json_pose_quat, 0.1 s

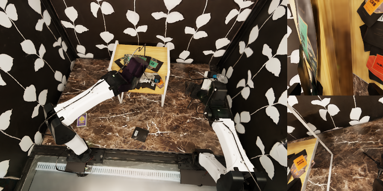R 348 -259 258, 88 23 -42, 6 -93 -37, 94. L 377 34 325, 84 -13 -53, -52 11 -85, 87. Camera -117 -13 890, 52 2 -85, 6 -100 1
{"right": {"position": [0.348, -0.259, 0.258], "rotation": [0.176, -0.841, 0.069, -0.507], "gripper": 0.094}, "left": {"position": [0.377, 0.034, 0.325], "rotation": [0.322, -0.559, 0.671, -0.365], "gripper": 0.087}}

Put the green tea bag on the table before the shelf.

{"left": {"position": [0.383, 0.029, 0.329], "rotation": [0.319, -0.553, 0.669, -0.379], "gripper": 0.088}}
